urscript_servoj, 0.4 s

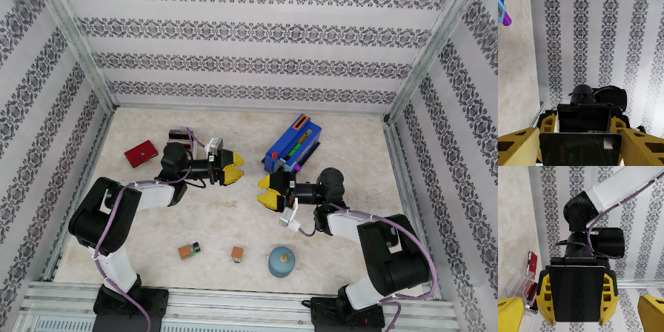R joints 19 91 33 61 -72 -89, 264 -49 217, 0 100 0, -2 0 100, 75. L joints -21 104 48 58 64 -92, 339 15 212, 10 -99 -1, 2 0 100, 53. Camera -121 -27 954, 53 2 -85, 5 -100 1
servoj([0.3247, 1.5931, 0.5674, 1.0577, -1.2523, -1.5471]) # right
rq_move(48) # right
servoj([-0.3701, 1.8172, 0.8404, 1.0045, 1.1096, -1.6108]) # left
rq_move(110) # left

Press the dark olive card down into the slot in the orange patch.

servoj([0.3243, 1.5937, 0.5703, 1.0382, -1.2514, -1.5446]) # right
rq_move(52) # right
servoj([-0.3734, 1.8189, 0.8404, 1.0179, 1.1096, -1.6114]) # left
rq_move(130) # left
